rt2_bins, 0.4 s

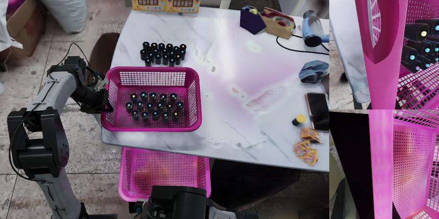R 106 -21 -120, 46 21 -86, 88 -1 47, 11. L 386 169 70, -1 -48 -87, -2 -87 48, 12. Camera 4 -6 868, 43 -3 -90, -1 -100 3

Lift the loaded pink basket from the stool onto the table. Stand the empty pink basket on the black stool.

0 127 129 130 128 129 127 122 129 128 130 128 128 128 124
